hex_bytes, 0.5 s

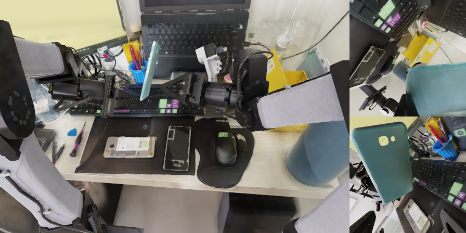R -15 394 417, -88 21 42, 42 74 53, 91. L -113 412 412, 89 41 19, 26 -81 53, 2. Camera 561, -4 77 64, 100 5 0

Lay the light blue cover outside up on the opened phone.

8777DC8179198507EE00479585085C70D7746F5FFF
